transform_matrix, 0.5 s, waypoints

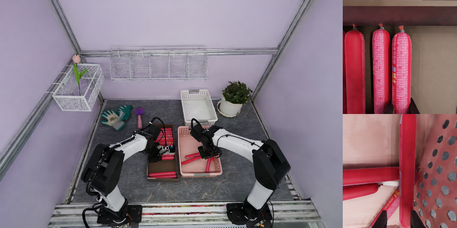R 264 -151 53, 11 -22 -97, 23 -94 24, 28. L 263 123 25, 2 -32 -95, -100 -5 0, 16. Camera -113 67 870, 64 -1 -77, -2 -100 0
right matrix: 0.969 0.225 0.105 0.264 0.244 -0.944 -0.220 -0.151 0.050 0.239 -0.970 0.053; gripper: 0.028
left matrix: 0.051 -0.999 0.015 0.263 -0.946 -0.053 -0.319 0.123 0.320 0.002 -0.947 0.025; gripper: 0.016

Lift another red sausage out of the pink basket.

right matrix: 0.971 0.224 0.078 0.262 0.236 -0.948 -0.212 -0.154 0.026 0.224 -0.974 0.049
left matrix: 0.050 -0.999 0.017 0.269 -0.945 -0.053 -0.322 0.120 0.323 0.001 -0.946 0.023; gripper: 0.010
